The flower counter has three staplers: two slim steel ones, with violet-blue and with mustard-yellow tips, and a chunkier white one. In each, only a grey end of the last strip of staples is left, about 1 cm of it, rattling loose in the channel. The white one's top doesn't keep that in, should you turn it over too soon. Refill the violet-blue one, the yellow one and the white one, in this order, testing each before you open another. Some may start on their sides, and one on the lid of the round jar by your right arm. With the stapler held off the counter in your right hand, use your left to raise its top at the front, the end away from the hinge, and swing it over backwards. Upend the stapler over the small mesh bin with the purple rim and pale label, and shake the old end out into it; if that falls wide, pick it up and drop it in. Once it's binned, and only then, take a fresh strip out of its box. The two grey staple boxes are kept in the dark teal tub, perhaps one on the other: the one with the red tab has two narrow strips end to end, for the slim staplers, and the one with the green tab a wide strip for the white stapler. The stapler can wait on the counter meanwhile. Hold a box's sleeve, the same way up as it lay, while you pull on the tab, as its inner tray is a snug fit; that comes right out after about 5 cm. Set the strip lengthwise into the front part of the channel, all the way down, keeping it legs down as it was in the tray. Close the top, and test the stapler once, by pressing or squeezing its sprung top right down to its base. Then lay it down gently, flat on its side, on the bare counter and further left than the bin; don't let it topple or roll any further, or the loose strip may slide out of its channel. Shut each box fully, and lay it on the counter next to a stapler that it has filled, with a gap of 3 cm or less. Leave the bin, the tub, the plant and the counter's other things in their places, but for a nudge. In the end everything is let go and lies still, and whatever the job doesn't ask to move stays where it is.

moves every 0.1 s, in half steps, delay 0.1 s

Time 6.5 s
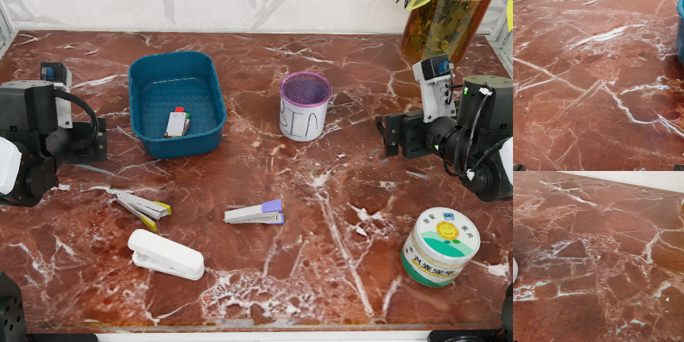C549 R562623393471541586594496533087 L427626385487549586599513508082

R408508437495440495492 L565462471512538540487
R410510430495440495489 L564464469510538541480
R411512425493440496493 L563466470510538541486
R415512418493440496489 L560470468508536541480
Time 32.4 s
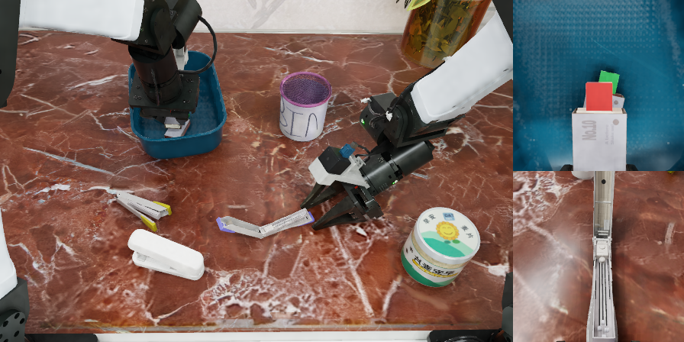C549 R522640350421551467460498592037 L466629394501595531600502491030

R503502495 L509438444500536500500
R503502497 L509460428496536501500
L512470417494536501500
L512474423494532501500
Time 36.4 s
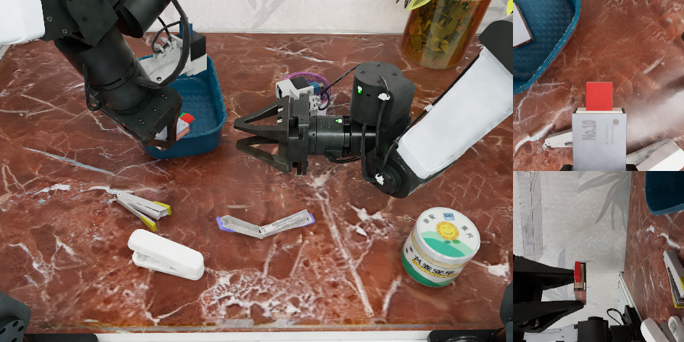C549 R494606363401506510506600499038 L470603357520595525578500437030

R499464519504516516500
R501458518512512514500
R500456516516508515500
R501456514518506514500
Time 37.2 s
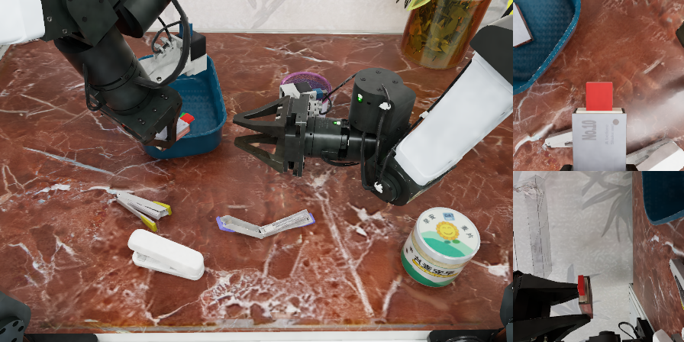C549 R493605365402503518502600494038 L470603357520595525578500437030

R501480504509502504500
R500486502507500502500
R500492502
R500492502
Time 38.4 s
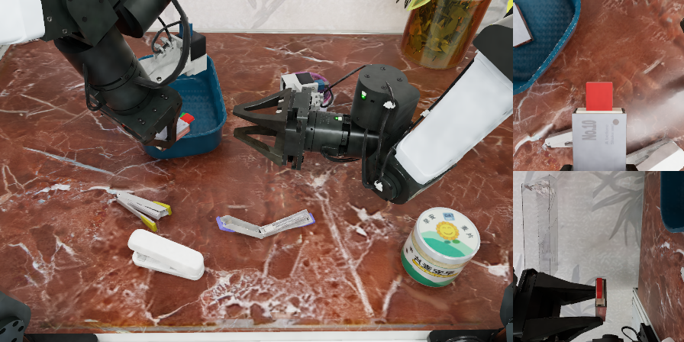C549 R493602366402500519500600500038 L470603357520595525578500437030

R500504498
R500504498
hold
hold
hold
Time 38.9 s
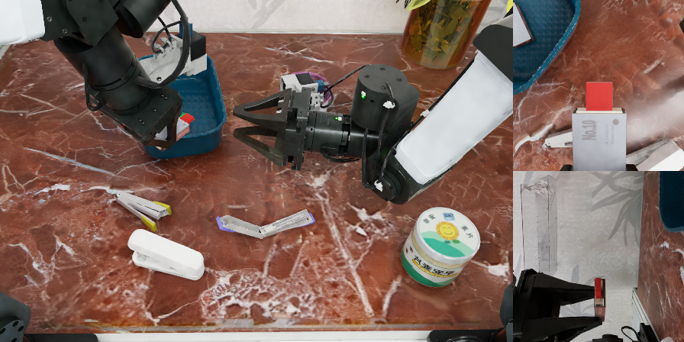C549 R493602366402500519500600499038 L470603357520595525578500437030

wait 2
R470500505499502502500
R440500509
R428502510
R442518508492504500500
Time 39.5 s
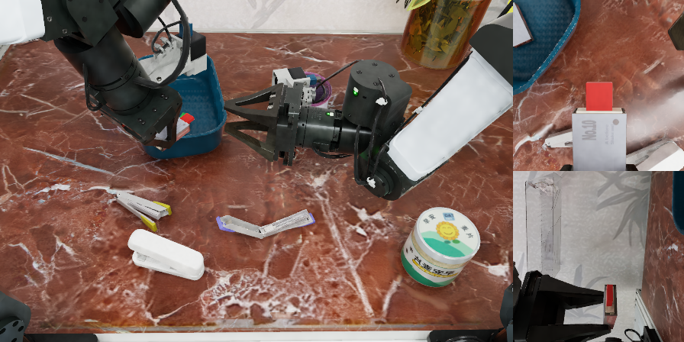C549 R488599366402497517498600502038 L470603357520595525578500437030

R466530513489506497500
R469530516488508495500
R463526516491506496500
R464524511491504496500
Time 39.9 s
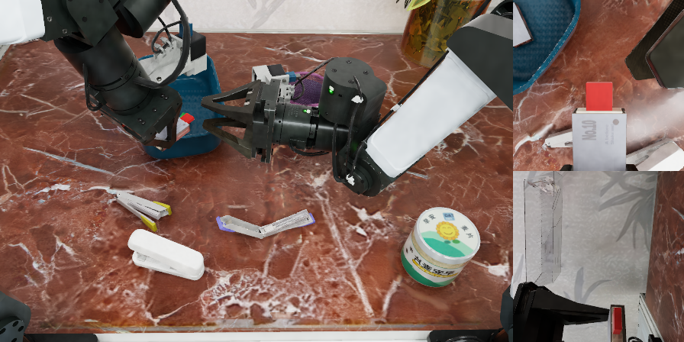C549 R481599367402497518497600502038 L470603357520595525578500437030

R471530509491504496500
R484532508490504494500
R489530507490504494500
R493528504493502496495
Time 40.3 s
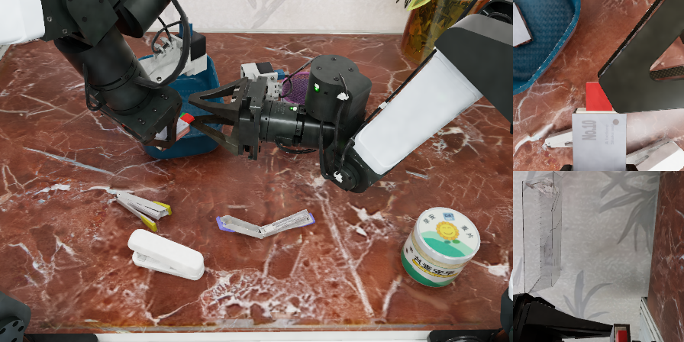C549 R478599368402497518497600502038 L470603357520595525578500437030

R492526502493502496495
R492524502493502498495
R492524502493502498495
R494520501495502497495
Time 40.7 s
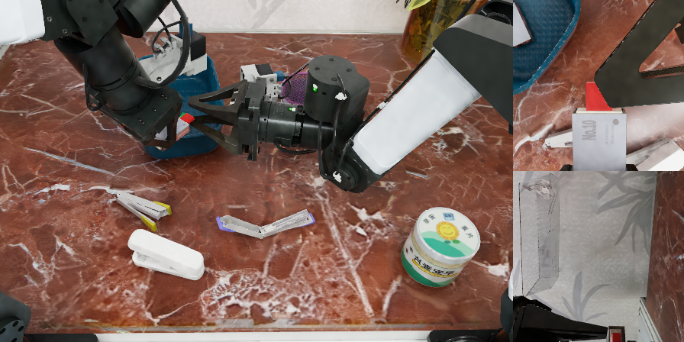C549 R478601368402499519499600500031 L470603357520595525578500437030

R496512501
R499502502
hold
hold
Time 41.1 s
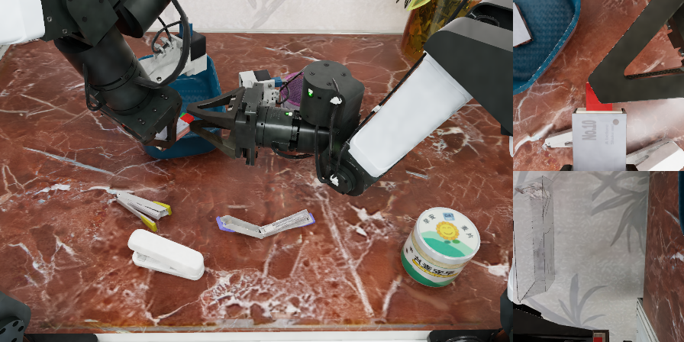C549 R477603368402500520499600498028 L470603357520595525578500437030

R500500500500500500495
R500500500500500500495
R502500500500500500495
hold
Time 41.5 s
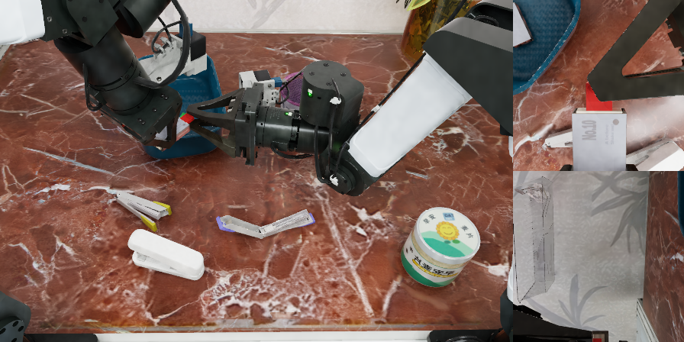C549 R477603368402500520499600498023 L470603357520595525578500437030

hold
hold
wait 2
R500500500500500500495
R500500500500500500495
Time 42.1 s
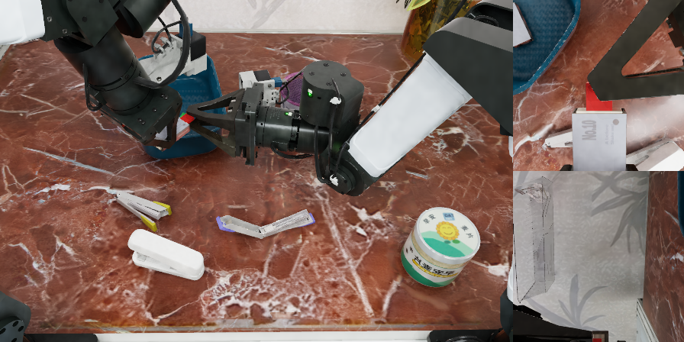C549 R477603368402500520499600498021 L470603357520595525578500437030

hold
hold
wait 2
R500500500500500500495
R500500500500500500495
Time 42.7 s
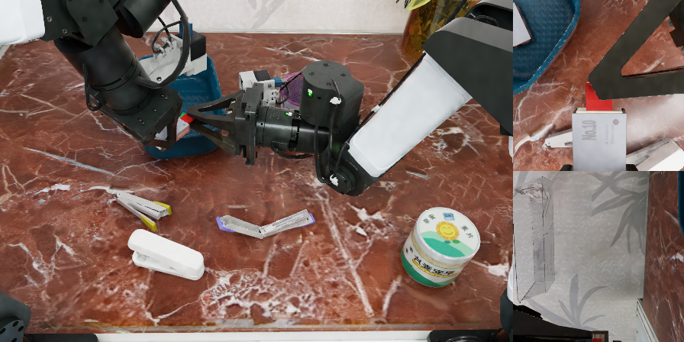C549 R477603368402500520499600498015 L470603357520595525578500437030

R500500500
hold
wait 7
R500500500500500500495
R500500500500500500495
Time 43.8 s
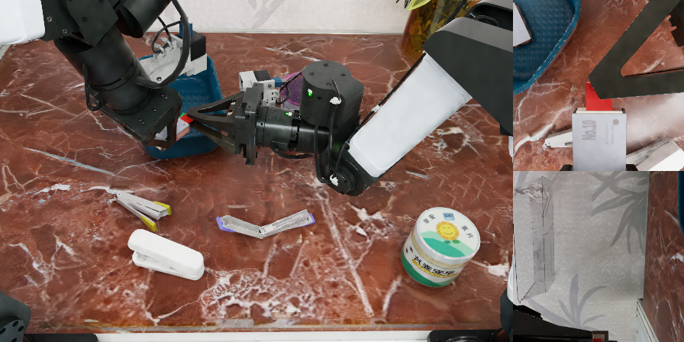C549 R477603368402500520499600498011 L470603357520595525578500437030

hold
hold
hold
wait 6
R500500498500500500495
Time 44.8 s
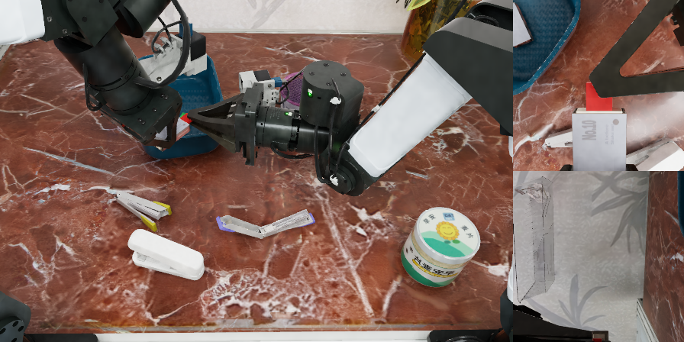C549 R477603368402500520499600498005 L470603357520595525578500437030

R500500500500500500495
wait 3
R500500500500500500508
hold
R506500507
R512500514
R516500521
R517500520
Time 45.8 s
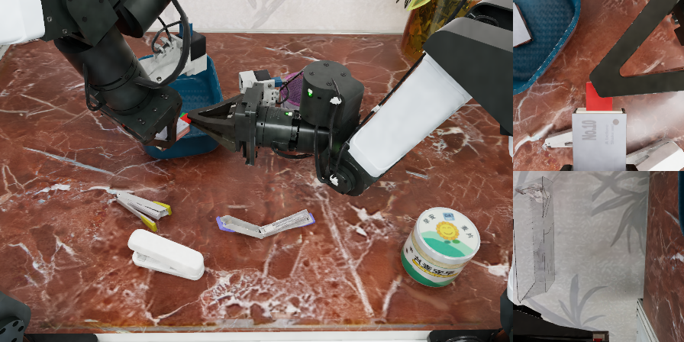C549 R477603368402500519499600498003 L470603357520595525578500437030

R518500524
R518500524 L497502497
R519502526 L495504495
R520504530 L492504494
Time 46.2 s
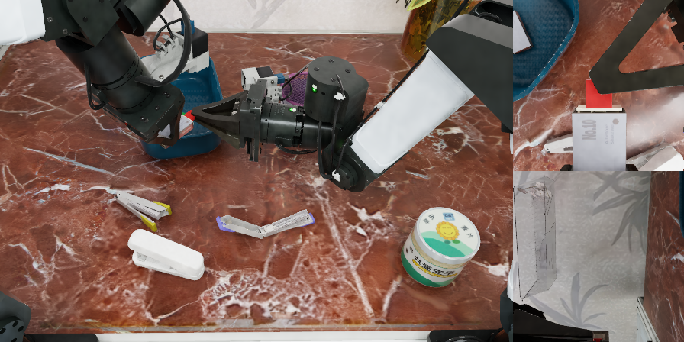C549 R479602369402499518499600499003 L471603358522594526578500437030

R520504530 L492504492
R518504529 L492504492497498505500
R514502521 L494504493
R505500511
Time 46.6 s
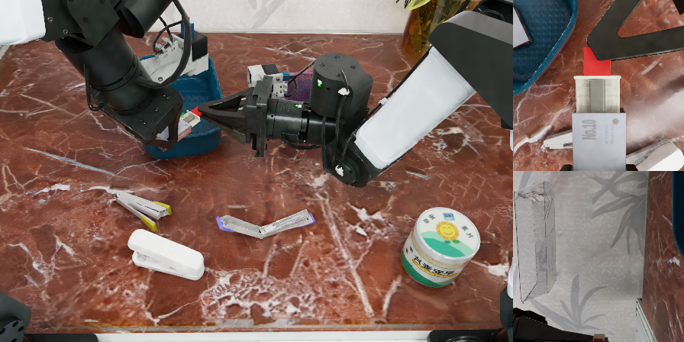C549 R481603372402500519499600498003 L470603356520595524578500437030

R502498508
R502496508
R504496507
R504498507
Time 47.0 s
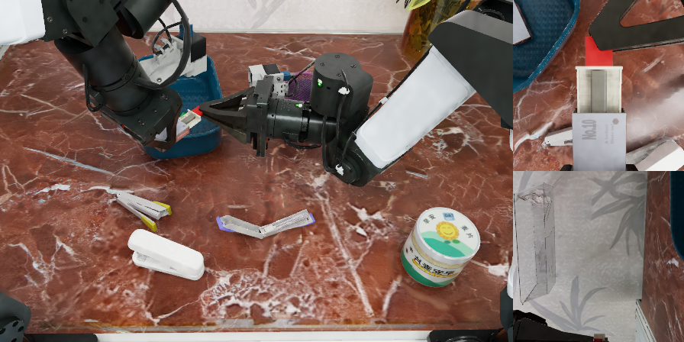C549 R481603373402500519499600498003 L470603356519595525578500438030

R501498504
hold
hold
hold
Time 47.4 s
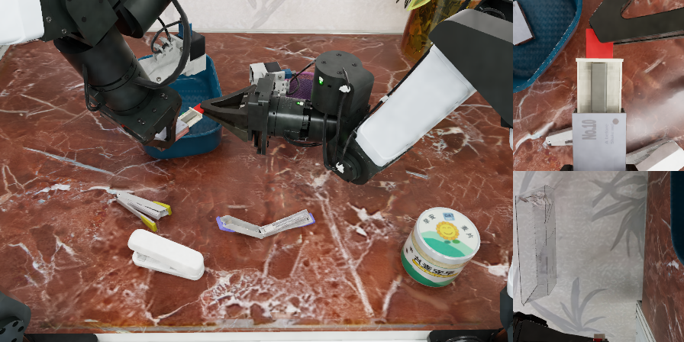C549 R481603373402500519499600498003 L470603357519595525578501438030

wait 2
R502500501
R505498505
R506498509
R507498511
R506500507
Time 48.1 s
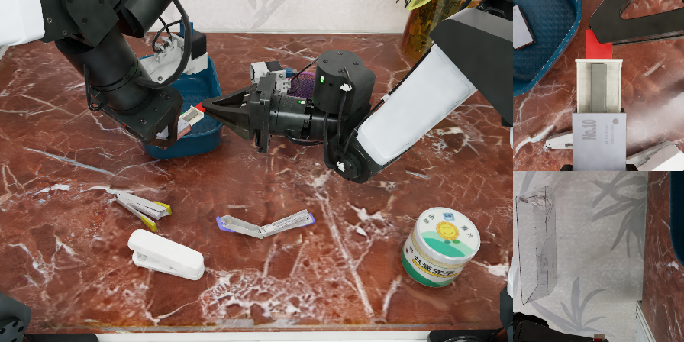C549 R482602374402499519499600498003 L471603357520594526578501438030

R503500505 L497502497
R503502503 L495504495
R503502503 L495504495
R503502503 L495504495
R503500503 L495502495
R503500503 L495502495
R503500503 L497502497
R503500503 L497502497
R503500503 L497502497
R503500503 L497502497
R503500503
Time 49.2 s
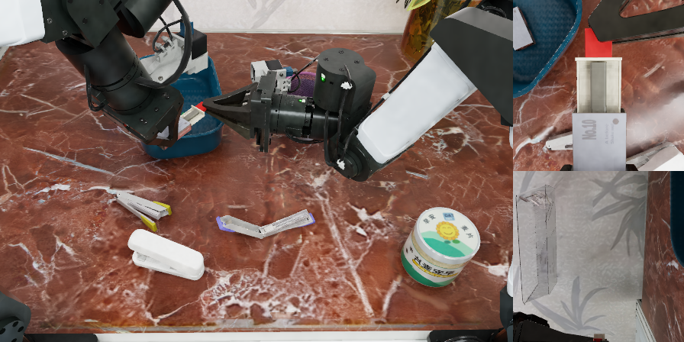C549 R482602375402499518499600498003 L471603357520594526578501438030

R503500503
hold
R503500505
R506500509
R506500507
R504500507
R501500504
hold
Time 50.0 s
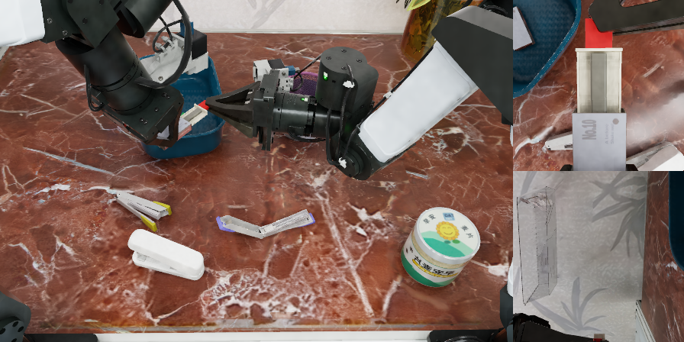C549 R483603375402499519499600498003 L471603357520594526578501438030

hold
hold
hold
L503498503
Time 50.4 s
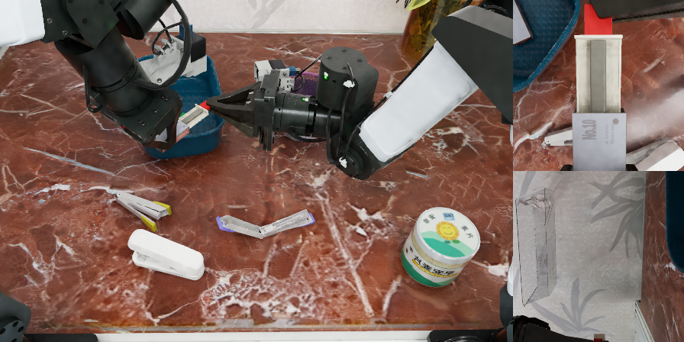C549 R483603376402500519500600498003 L470603356519595525578500438030

R498496500 L503498503
R498496500 L503498503
L503498503
L503498505
R498496500 L501498506
R498496500 L501498504
L503498503
R497500497497500505500 L503498503
R494502493494500508500 L503498503
R494500493494500508500
R497500497495500505500
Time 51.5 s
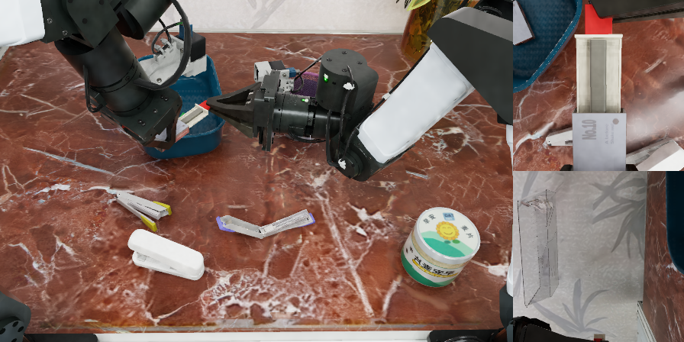C549 R483603376402498519497600496003 L470603357519595525578501438030

R499498496497500503519
R499498494499500502519
R498500492498498500512
R498506490
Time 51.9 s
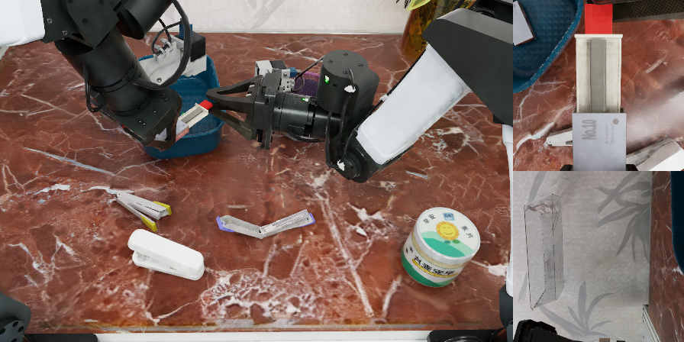C549 R483602377402496521495600496021 L470603357519595526578501438030

R497508488
R497508488
R525508483
R552510479
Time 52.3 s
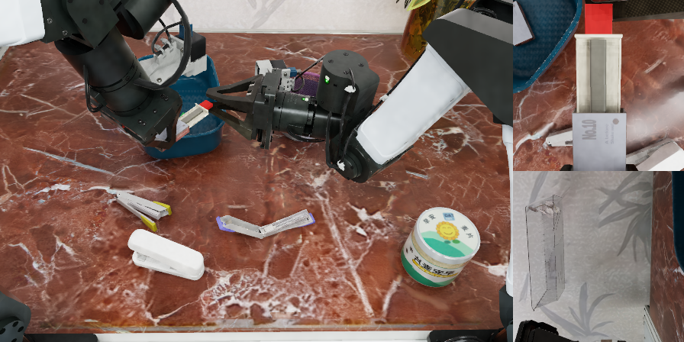C549 R483602377402496521495600496022 L470603357519595525578501438030

R563510480513492493500
R561492487532488490500
R551478489548482488500 L509528502
R547488480555478482500 L519556503501500498500
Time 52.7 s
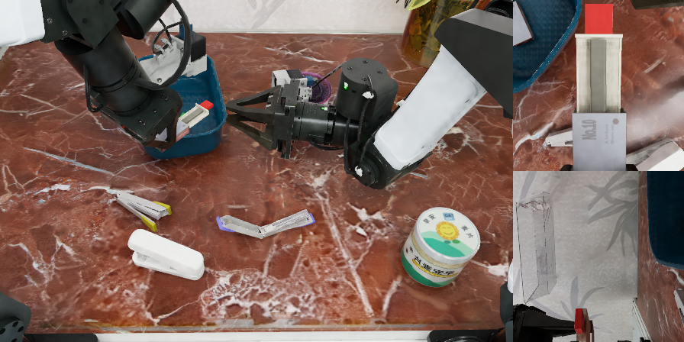C549 R491606375402500519500600499022 L470603357519595525578501438030

R535502477539482484500 L517556502
R539516476537482482506 L524564504
R546524476538480480506 L532564513507496494500
R538518480533484483500 L528552512507496494500
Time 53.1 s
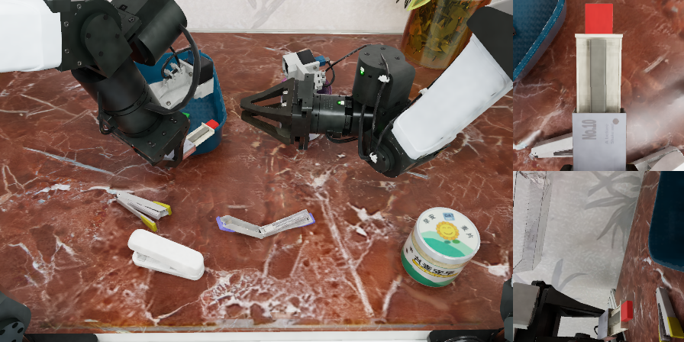C549 R497605374401504511507597522027 L473614356520595524577500437030

R545516482537484484500 L526560512507496496500
R550522477541482482500 L527562516509494496500
R542520477531484484500 L522552513509496496500
R550522477533482483505 L517562512507496496500
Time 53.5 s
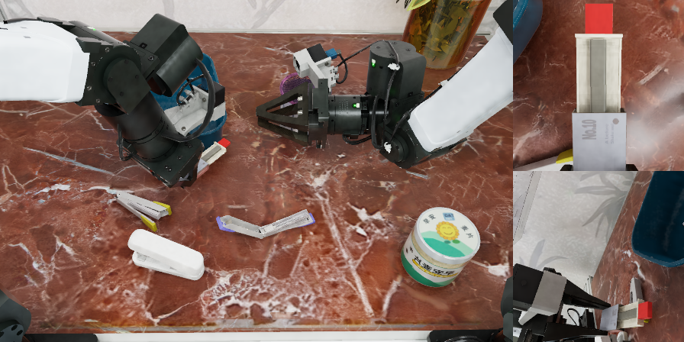C549 R502607374401509507511592538027 L476623355521595524577499437030

R555528474537480482505 L515564517511494495500
R545524474530482486500 L513552517512494497500
R552524477533482485500 L508546515508496498500
R555526474539478484500 L507534519510496498500
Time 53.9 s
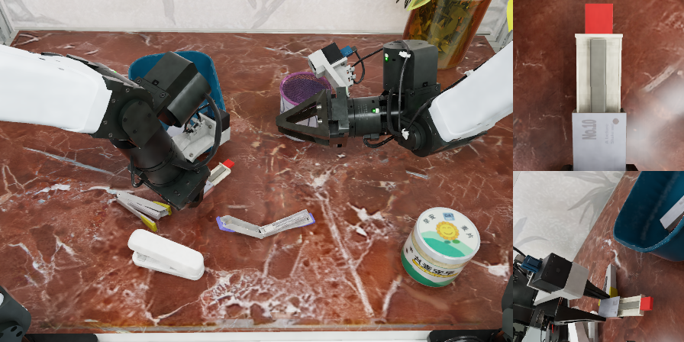C549 R509611373401516504516583553032 L477633354521595524578498437030

R567530473545476482506 L504534517510496498500
R574528475549476481506 L501538510506496500500
R575532469549474481500 L498528509506496500500
R575534461549472481500 L499520511506496500500
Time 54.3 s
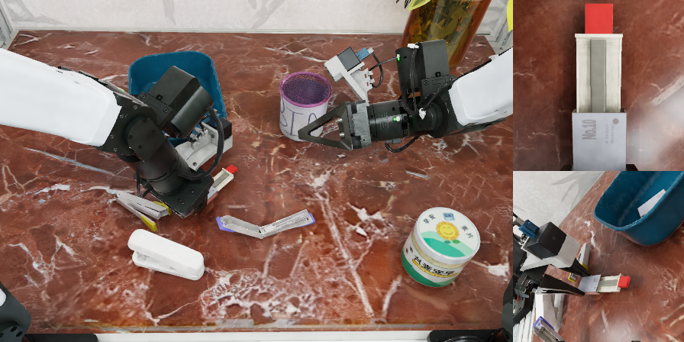C549 R519616373404526502520567571037 L478638355523594526578498437030

R574532459547470482500 L498512509506496500500
R574534459547472482500 L498510507
R574538459545472481500 L495508503
R574544459542474479500 L493508504
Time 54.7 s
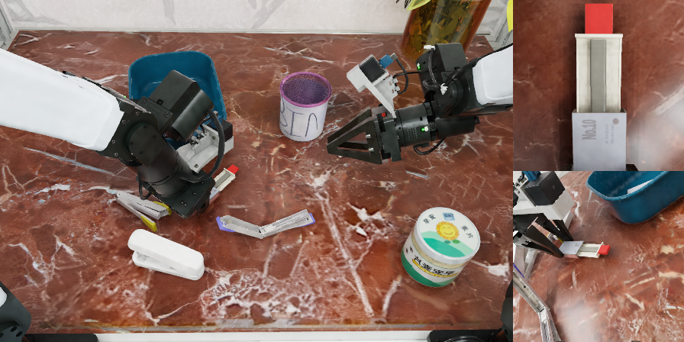C549 R530621372407536501517542589037 L479639356524593527578498437030

R572546459540474478500 L492508502
R571542462540474480500 L492508500
R567538464540474480500 L494508500501498504514
R567534464540476480500 L496506501500498502510
